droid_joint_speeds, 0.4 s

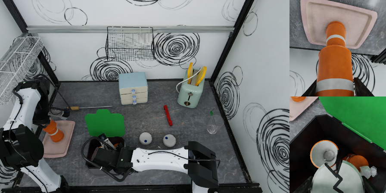R joints 79 99 74 -34 25 36, 153 97 126, 50 36 -79, 58 -81 0, 74. L joints 13 102 97 -85 -19 93, 306 428 180, -7 31 -95, -99 -16 2, 54. Camera -132 -48 895, 63 -2 -77, -2 -100 1

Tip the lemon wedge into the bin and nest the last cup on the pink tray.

[0.00, 0.00, 0.00, 0.00, 0.00, 0.00, 0.04, -0.01, -0.03, -0.18, 0.15, -0.04, -0.01, 0.67]
